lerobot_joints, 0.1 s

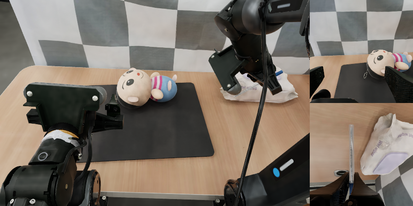R joints 8 85 -51 -42 61 -73, 285 -242 136, 23 -56 -80, 97 23 12, 7. L joints 1 -1 0 -2 18 7, 177 160 153, 98 3 -21, 1 -100 -6, 100. Camera -156 11 467, 72 2 -69, 4 -100 1
{"right_j1.pos": 7.9, "right_j2.pos": 85.1, "right_j3.pos": -51.4, "right_j4.pos": -42.1, "right_j5.pos": 60.7, "right_j6.pos": -72.6, "right_grip.pos": 7, "left_j1.pos": 0.7, "left_j2.pos": -0.5, "left_j3.pos": -0.2, "left_j4.pos": -2.2, "left_j5.pos": 17.9, "left_j6.pos": 6.9, "left_grip.pos": 100}

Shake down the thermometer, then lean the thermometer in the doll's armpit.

{"right_j1.pos": 7.1, "right_j2.pos": 84.6, "right_j3.pos": -53.7, "right_j4.pos": -31.3, "right_j5.pos": 60.9, "right_j6.pos": -75.2, "right_grip.pos": 0, "left_j1.pos": 0.7, "left_j2.pos": -0.5, "left_j3.pos": -0.2, "left_j4.pos": -2.2, "left_j5.pos": 17.9, "left_j6.pos": 6.9, "left_grip.pos": 100}
